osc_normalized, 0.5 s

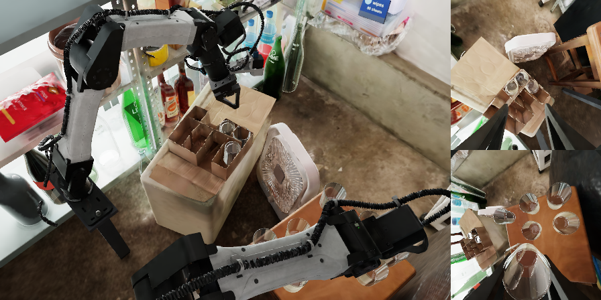R 320 -307 270, 49 15 -86, -31 -89 -33, 50. L 446 140 218, 21 -36 -91, -54 -82 20, 57. Camera -32 -327 960, 39 40 -83, 72 -69 0

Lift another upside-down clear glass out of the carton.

[-0.101, -0.269, -0.077, -0.309, 0.005, -0.110, 0.86, 0.054, 0.069, -0.148, 0.277, 0.107, -0.009, -0.20]
